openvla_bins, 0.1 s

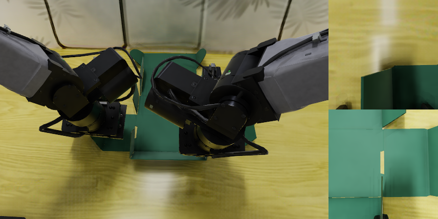R 78 57 553, 3 21 98, 100 2 -4, 2. L -136 32 637, -1 22 98, 100 7 -1, 71. Camera 514, 0 -67 -75

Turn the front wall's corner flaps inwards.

128 125 130 113 128 128 0 128 128 128 128 128 128 199
